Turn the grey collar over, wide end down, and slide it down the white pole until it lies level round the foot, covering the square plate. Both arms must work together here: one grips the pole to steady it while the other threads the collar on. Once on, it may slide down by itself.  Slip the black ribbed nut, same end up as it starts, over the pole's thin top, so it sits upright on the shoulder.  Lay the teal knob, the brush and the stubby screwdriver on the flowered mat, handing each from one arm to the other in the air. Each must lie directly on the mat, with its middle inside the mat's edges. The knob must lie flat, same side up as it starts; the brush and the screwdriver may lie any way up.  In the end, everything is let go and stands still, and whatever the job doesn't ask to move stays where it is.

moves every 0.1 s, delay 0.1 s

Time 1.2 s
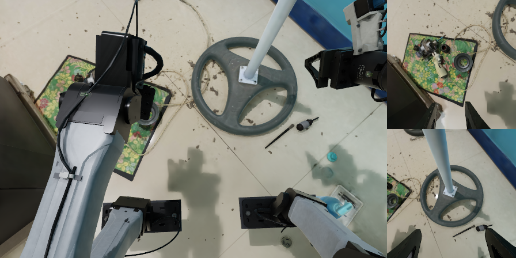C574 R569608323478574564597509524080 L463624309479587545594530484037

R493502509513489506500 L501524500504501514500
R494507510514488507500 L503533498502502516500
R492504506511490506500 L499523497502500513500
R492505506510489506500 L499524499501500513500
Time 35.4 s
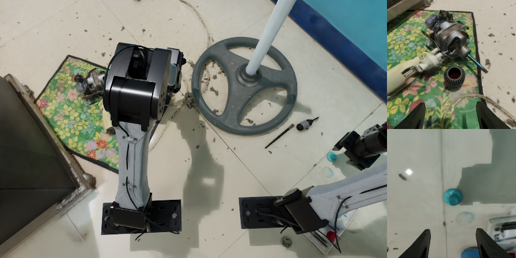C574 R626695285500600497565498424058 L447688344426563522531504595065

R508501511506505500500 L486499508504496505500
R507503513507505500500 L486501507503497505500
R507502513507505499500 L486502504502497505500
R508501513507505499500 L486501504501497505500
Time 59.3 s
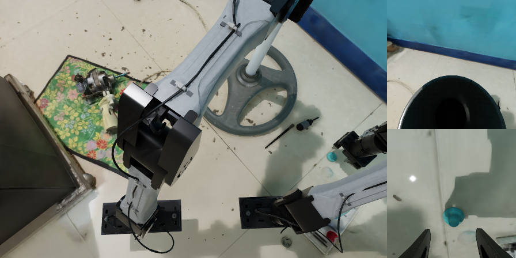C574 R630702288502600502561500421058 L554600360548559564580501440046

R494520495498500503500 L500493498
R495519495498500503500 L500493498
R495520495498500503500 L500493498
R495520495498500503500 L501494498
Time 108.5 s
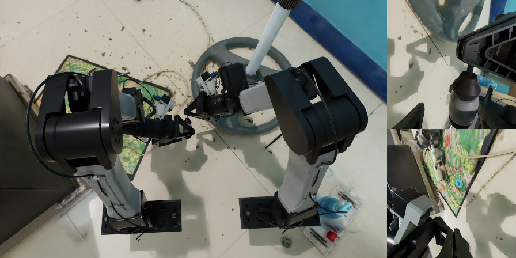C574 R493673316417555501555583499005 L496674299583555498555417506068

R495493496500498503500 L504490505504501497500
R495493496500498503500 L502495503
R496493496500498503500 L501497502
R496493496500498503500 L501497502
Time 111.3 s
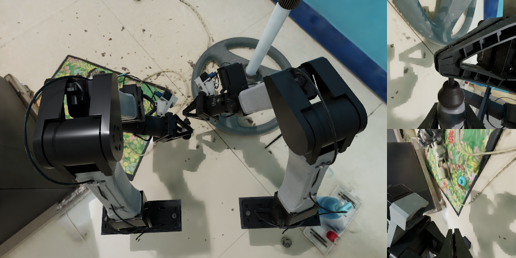C574 R492672315415553499553585499005 L497671300584554499554416501028

R499497500 L501498503500499498488
R499497500 L501498503500499498494
R499497500 L501497502499499498494
R499497500 L501497502499499498494
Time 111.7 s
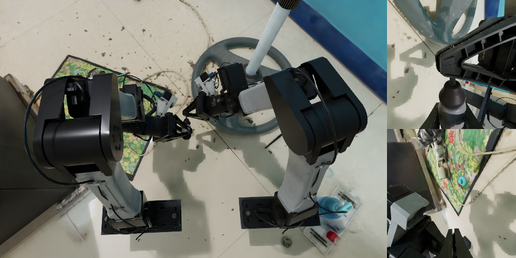C574 R492672315415553499553585499005 L497671300584554499554416501027

R499497500 L501498502500499498504
R499497500 L501498503
R499497500 L501498502
R499497500 L501498502
R499497500 L501498502
R499498500 L501498502
R499497500 L501498502
R500498500 L502498501
R500498500 L502498501
R500497500500500500526 L502498501
R500497500500500500526 L502498501
R504496500500500500515
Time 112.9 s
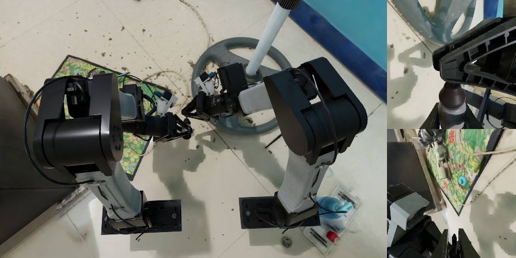C574 R492672315415553499553585500022 L497671300585553499553415501027

R509495501
R519490501
R528485503
R536484506503503498500 L496504499499499502500
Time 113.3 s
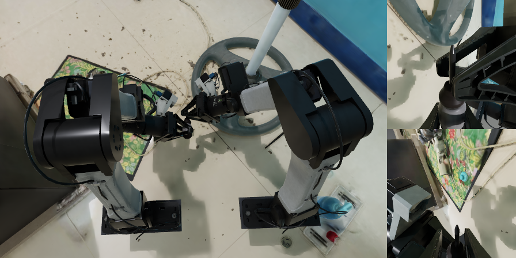C574 R494670313415553496553584497029 L498670300585552500552415502027

R539485506504504496500 L492506499499498504500
R538494502502506492500 L482512497497494508500
R537504499500508489500 L472519494495491513500
R535515495497510485500 L462524489493487517500
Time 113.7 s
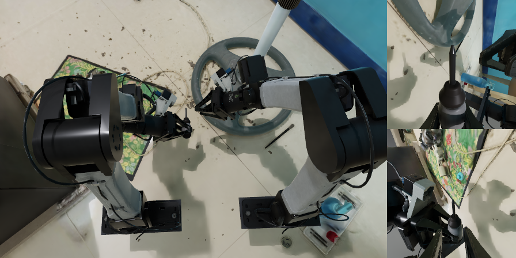C574 R505663315417556502556582494029 L495672301583555502555417505027

R536522492494512483500 L457526487492486519500
R530520493494511485500 L465521488493489516500
R531520493493512484500 L464522486492489517500
R532521492491514483500 L461522484492488518500
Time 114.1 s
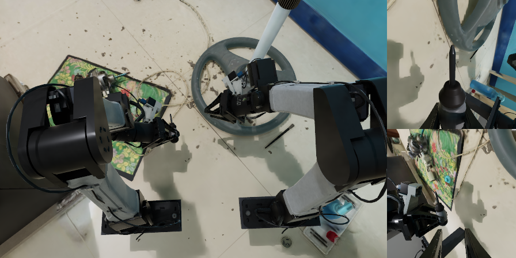C574 R512667313425566507565575486029 L485678298574566509565426517027

R529519493492512485500 L466519485492489516500
R532521492491513484500 L464519482491488516500
R535522491491514483500 L462520479490487517500
R531519491492513485500 L467517480491488515500
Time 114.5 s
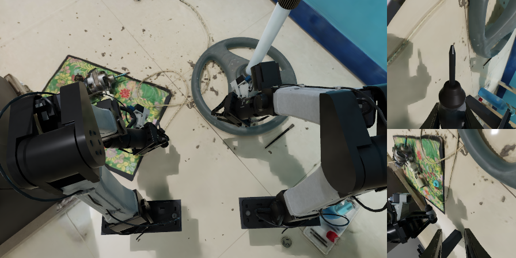C574 R518670312433574510571567476029 L476682295565575513570435528027

R532519491492513484500 L466517477490488516500
R535520490491514483500 L463518474489486517500
R531519490492513485500 L469515477490489515500
R533520489491514484500 L468515474489488516500
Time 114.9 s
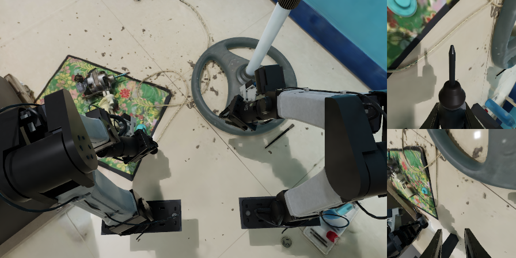C574 R524673311444582512575556465029 L467687291553584515573446542027

R536521488490515482500 L464515471488486517500
R532517489492512485500 L470512474489488514500
R537518488492513484500 L466512479488487514500
R542519487491515482500 L459512484488486516500
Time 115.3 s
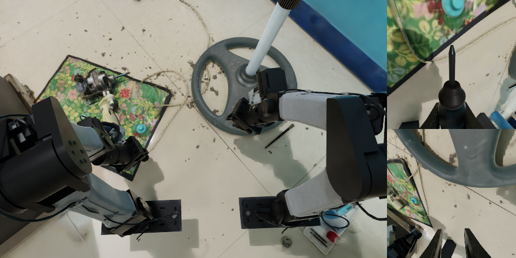C574 R530676309455588513576545454029 L459690285541590514573459554027

R536517488492512485500 L465510487490488514500
R540517488492512485500 L462510496490489513500
R545517486491512485500 L458509504489489513500
R549519484490512484500 L454510507488487513500
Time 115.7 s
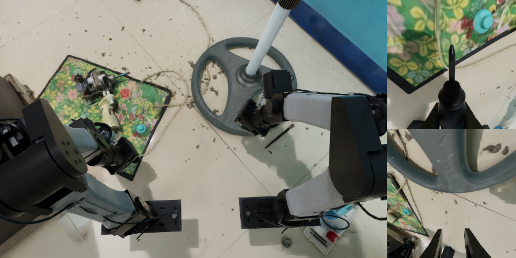C574 R538679309465593513575536444029 L449691286529595513571470564028

R552519484490511484500 L455510505488487512500
R554521482489511484500 L456511501487486511500
R557522481488510484500 L454511502487486512500
R544519483490506486500 L464509498489489510500
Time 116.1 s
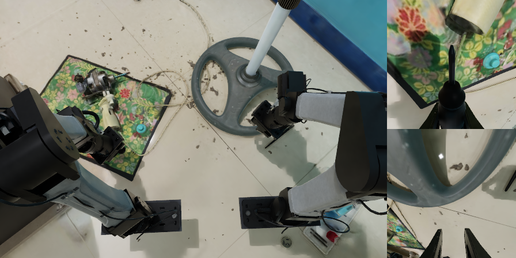C574 R552682308478597512570525433029 L437693293518598511565480573028

R543518486491505487500 L467511496489489509500
R546518488491506486500 L468514495489489509500
R551519488490507486500 L465516496489489509500
R547521491492506487500 L470519494490490508500
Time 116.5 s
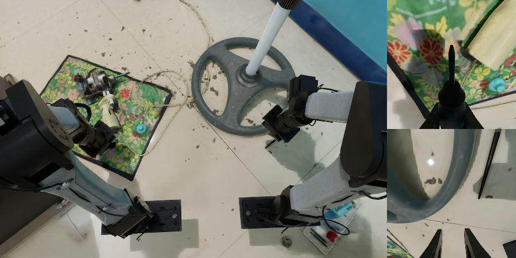C574 R565686305489599507565513425029 L427696297510599507558489580028

R540523493493504489500 L476522491491492507500
R532523491493503490500 L483523488491494506500
R524519491493502492500 L486518487492495505500
R519517492494501494500 L488516488493496504500
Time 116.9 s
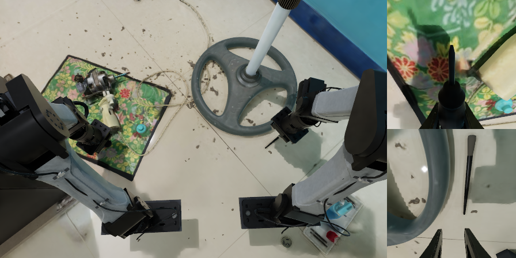C574 R572691305495600505563507422029 L423700298507600504555493583028

R516518493494501495500 L489516488494497504500
R515518492494501495500 L490517488494498504500
R513517491494500496500 L492516486494498503500
R513516492495500496500 L492515487494498503500
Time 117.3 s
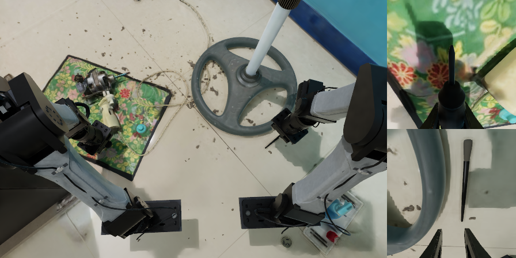C574 R573695305496600504562506422029 L422704298506600503554494584028

R513516493495500496500 L491514487494498503500
R512516492495501496500 L491514488494498503500
R512515491495501496500 L491513487495498503500
R512512490495501496500 L492510487495498504500
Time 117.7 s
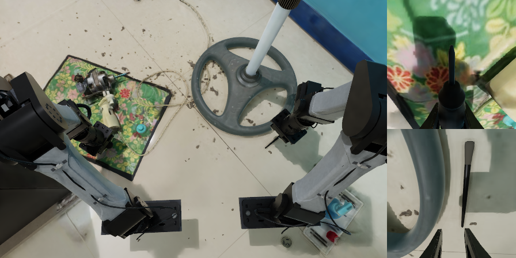C574 R574697306497600505563506422029 L422706298506600503554494584028

R512509490494501496500 L492508486494498503500
R511508490494501496500 L494508485494498503500
R511508490495501496500 L494508485494498503500
R510508489494501496500 L494507485493498503500
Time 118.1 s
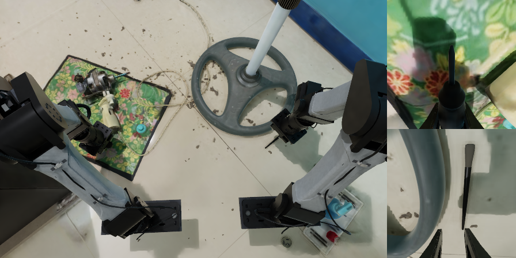C574 R574698306497600505562506422029 L422707299505600504554494584028

R510509488494501497500 L495508484493498502500
R510508488494501497500 L495508484493498502500
R510509488494501497500 L495508485493498502500
R510508489494500497500 L494507485494498502500
R509508489494500497500 L494507485494498503500
R509508489494500497500 L495507485494498502500
R509508488494501497500 L495507485493498502500
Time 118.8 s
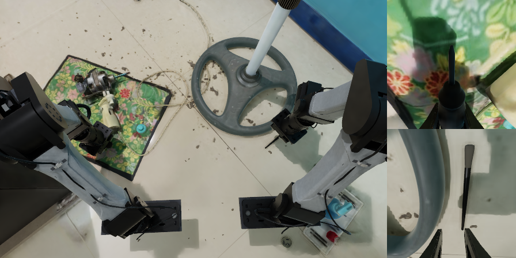C574 R575698306497600505563506422029 L422707299505600504554494584028

R509508488494501497500 L495507485493498502500
R509508488494501497500 L494507485494498502500
R509508488494501497500 L494507485494498503500
R509508488494501497500 L495507485493498502500
R508507490495500497500 L495507485493498502500
R506504494497500497500 L495507485494498502500
R504502498 L495507485494498503500
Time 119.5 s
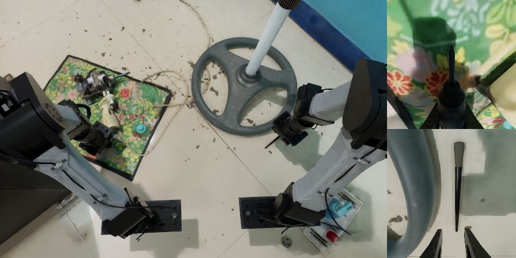C574 R576700304499600501562502422029 L421707299505600504554494584028

R502501499 L495507485493498502500
L495507485493498502500
L495507485494498502500
L495507485494498502500
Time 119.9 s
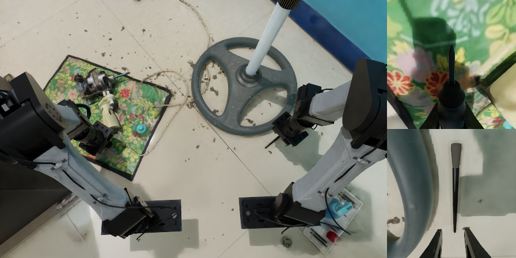C574 R577700303500600501562500422029 L421707299505600504554494584028

L495507484493498502500
L495507484493498502500
R501503500 L495507485493498502500
R501506500 L495507485494498502500
R501507500 L495507485494498503500
R502507500 L495507484493498502500
R502507500 L495507484493498502500
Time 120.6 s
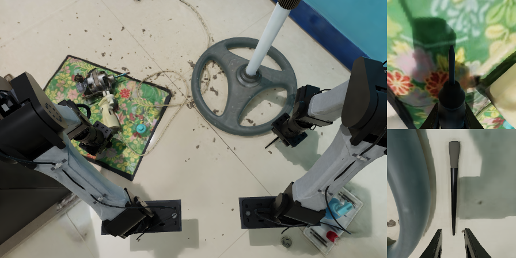C574 R577702303500600500562500422029 L421707299505600504554494584028

R502507500 L495507485493498502500
R502507500500501500500 L495507485494498502500
R502508500 L495507485494498502500
R502507501 L495507485493498502500
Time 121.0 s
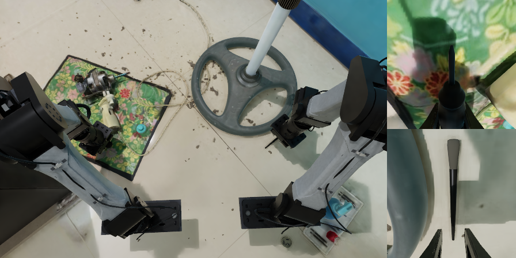C574 R577704303500600500562500422029 L421707299505600504554494584028

R502507500 L495507484493498502500
R502507501 L495507485493498502500
R502507501 L495507485494498502500
R501508501 L495507485494498503500
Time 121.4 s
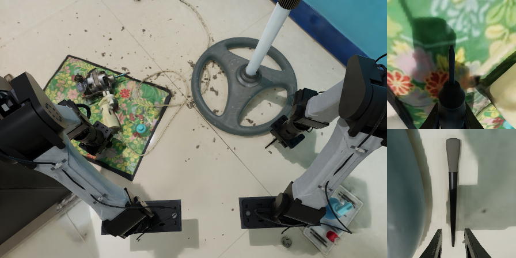C574 R577707303500600500562499421029 L421707299505600504554494584028

R501508500 L495507484493498502500
R501507500 L495507484493498502500
R501507500 L495507485493498502500
R502508501 L495507485494498502500
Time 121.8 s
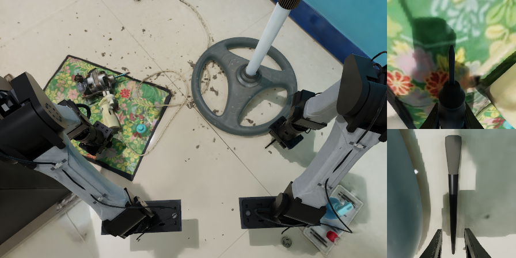C574 R577709303500600500562499421029 L421707299505600504554494584028

R502507501 L495507485494498502500
R501507500 L495507484493498502500
R500500500 L495507484493498502500
L495507484493498502500
R500499500 L495507485494498502500
L495507485493498502500
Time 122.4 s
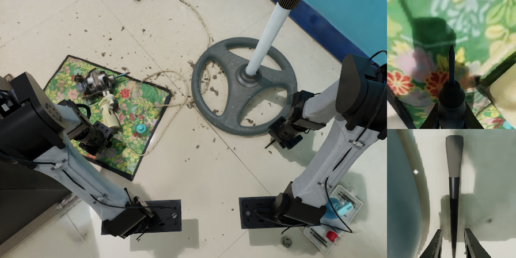C574 R577711303500600500562500421029 L421707299505600504554494584028

R500497500 L496506487494499502500
R500496500 L496505489495499502500
R500496500 L496504490496499502500
R500496500 L496504490496499502500
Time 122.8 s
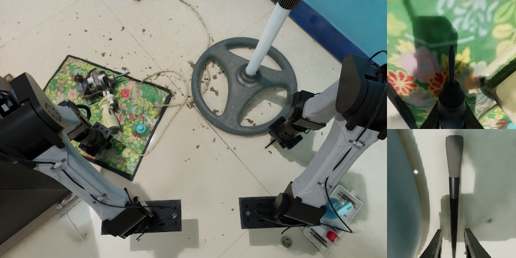C574 R577711303500600500562500421029 L421707298504600503553495584028

R500496500501500500494 L497504489495499502500
R500496500501500500494 L497504489495499502500
R500496500500500500488 L497504489495499501500
R500496500500500500488 L497504489496499501500
R500496500501500500489 L497504490496499502500
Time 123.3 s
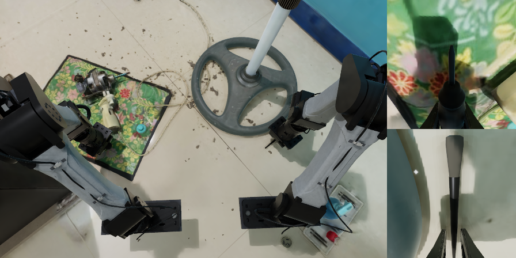C574 R577711303500600500562500421014 L421707298504600502553496584028

R501496501501500500492 L497504490496499501500
R500496500500500500494 L498504489496499501500
R500496500500500500495 L498504490496499501500
R501496501501500500495 L498504490496499501500
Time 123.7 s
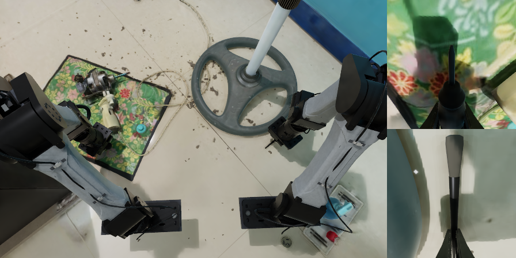C574 R577711303500600500562500421007 L421707298504600502553496584028

R501496501501500500495 L497504489496499501500
R500496501501500500504 L498504489496499501500
R500496501 L498504490496499501500
R500496501 L498504490496499501500
R500496500 L498504490496499501500
R500496501 L498504490496499501500
R500496500 L498504490496499501500
R500496500 L498504490496499501500
R500496500 L498503493497499501500
R500496500 L499502495
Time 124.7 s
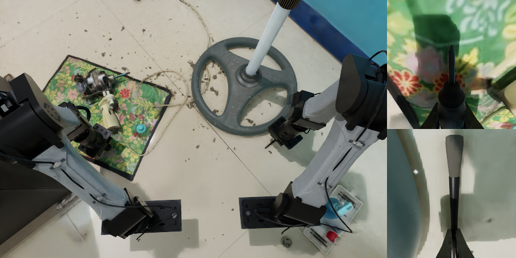C574 R577711303500600500562500421007 L420708296503600500553498585028

R500496500 L500501497
R500496501 L500501497
R501496501 L501501497
R501496501 L500501497
R500496501 L501501497
R500496502 L501501497
R500496502 L501501497
R500496501 L501501497
R500496502 L501501497
R500496502 L501501497
R500496502 L501501498
R500496502 L501501498
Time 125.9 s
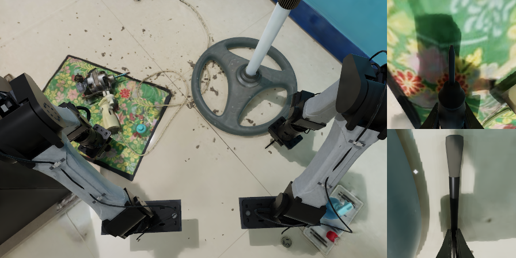C574 R577710303500600500562499421007 L420708296503600500553499585028

R499481500 L501501498499500500518
R498467498501499501500 L501500498499500500518
R498466499 L501500499500500500511
R491471492504497503500 L501496499
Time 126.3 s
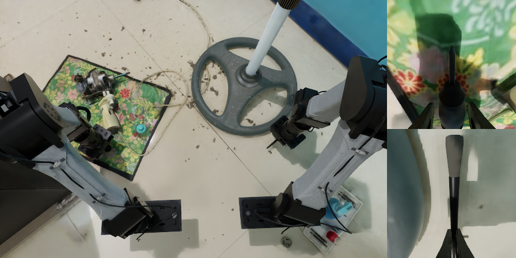C574 R577703302500600499562499422007 L420708296502600499552499585044

R483475480503495506500 L501492499
R481481477501495507500 L501491499
R477487477503493509500 L499484501
R473491473505492510500 L498476503
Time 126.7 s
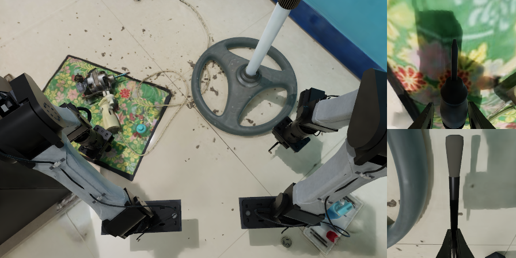C574 R574694298498600502565503424007 L421708294504600497552500585044

R468491466505491512500 L497470506503501502500
R476494478504493510500 L495475508504501502500
R475494481505492511500 L499477507504503500507
R471494478505491512500 L505477504503505498507
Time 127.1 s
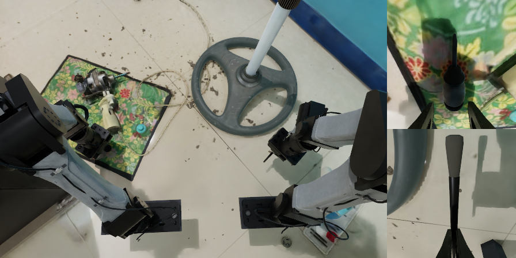C574 R567691288489599505570511429007 L421703294505600496552501585046

R465492470506490514500 L507473506504506498500
R474494480505492511500 L504478509506505499500
R469493487505491512500 L513483508507509495500
R462491490506489514500 L523486505506513491500
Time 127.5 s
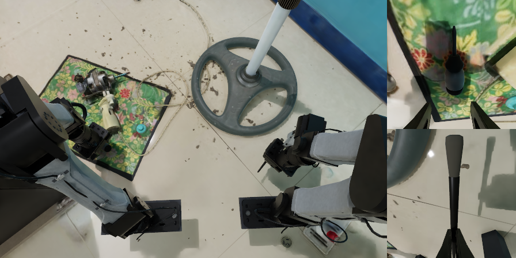C574 R560689281480598509574521436007 L422698293506600496555500584051

R461491488505489514500 L525487505506513490500
R457490495505489516500 L526487508509515490500
R455489503505488517500 L529487509510516489500
R456489506504489517500 L531487507509516488500
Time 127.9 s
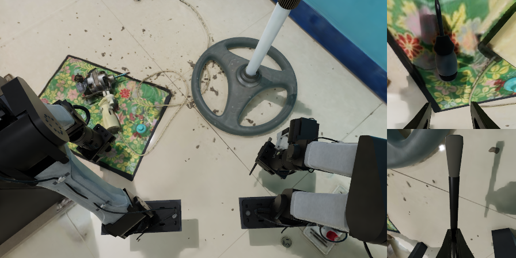C574 R550686279469594512578533447007 L428696292516599496562493578051

R455487510504491517500 L532487507510517488500
R454486515505491517500 L532486507511517487500
R455485518505491517500 L532485507511516487500
R455484520505491517500 L532485507512516487500
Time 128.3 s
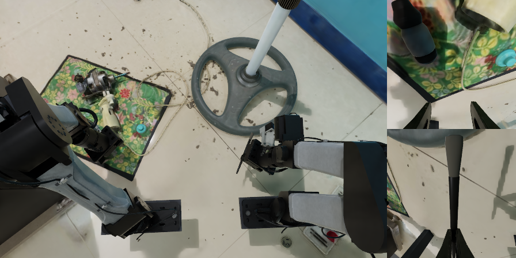C574 R538683282455588512580546460007 L437695290528596496570482569051

R454484518503491518500 L533484507513516487500
R456486515502491517500 L532483507513516487500
R455485514502490517500 L533482506514515487500
R454485514502489517500 L533481506514515486500
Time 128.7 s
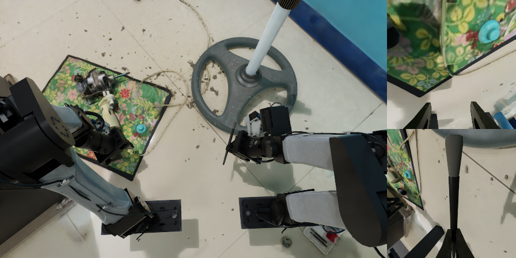C574 R525679289442580514576559473007 L446692289540592497575469559051

R455486513501489517500 L533481505514515486500
R455486513501489517500 L532481506515514486500
R454485512501488517500 L533480506516514486500
R456486511501488516500 L532479506516513486500
